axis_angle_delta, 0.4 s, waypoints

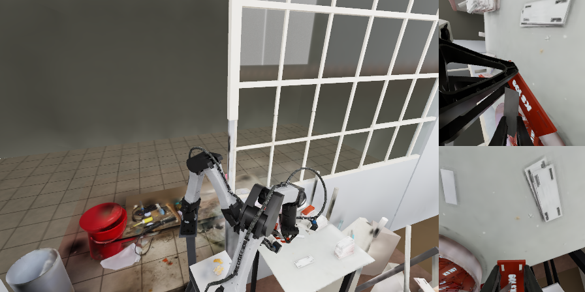R 360 -64 74, 6 -4 -100, -43 -90 1, 27. L 324 -26 78, 89 -2 -46, -46 -10 -88, 12. Camera -136 -595 800, 31 86 -40, 94 -33 0

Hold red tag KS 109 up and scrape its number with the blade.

right position: -0.1 -0.1 0.2; rotation: -0.02 -0.32 -0.95 0.2; gripper: 1.6
left position: 0.5 -0.2 -0.4; rotation: 0.86 0.28 -0.43 2.9; gripper: 0.5
